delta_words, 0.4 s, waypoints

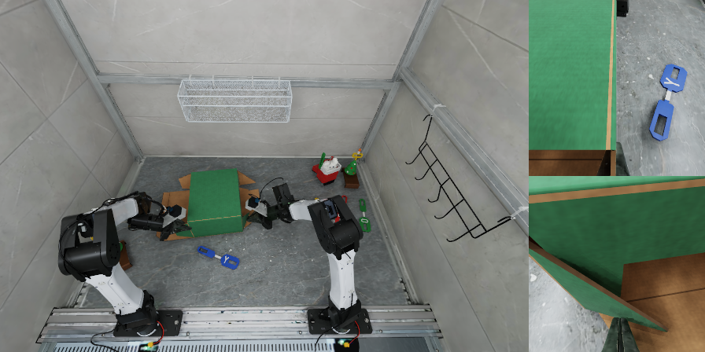R -42 840 479, -86 51 2, 3 3 100, 0. L -269 792 413, 85 52 11, 13 -1 -99, 2. Camera 876, 2 76 65, 100 -2 0

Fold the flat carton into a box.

R left 33 down 2 away 12 tipaway 2 cw 1 tipleft 2 L down 8 away 1 tipaway 1 cw 1 tipleft 1 close 2
